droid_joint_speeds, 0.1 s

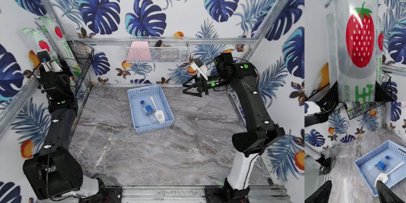R joints 9 116 139 -86 -64 -40, 382 -95 369, 5 92 -38, 92 -19 -35, 73. L joints 18 88 77 30 -11 3, 456 488 467, 83 47 31, 49 -87 1, 48. Camera -56 61 808, 63 0 -78, 0 -100 0

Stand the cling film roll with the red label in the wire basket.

[0.00, 0.00, 0.00, 0.00, 0.00, 0.00, 0.22, -0.01, 0.01, -0.05, 0.06, -0.02, -0.02, 0.19]
